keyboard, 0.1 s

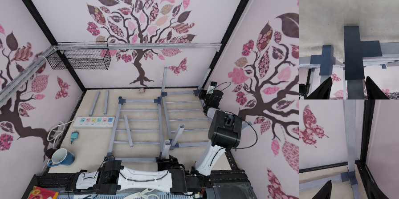R 417 615 611, 12 17 98, 99 5 -14, 58. L 81 702 160, -6 69 73, -100 -4 -4, 57. Camera 798, -1 77 64, 100 1 0

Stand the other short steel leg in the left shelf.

L> a18 r11 s18 k5 q2 l3
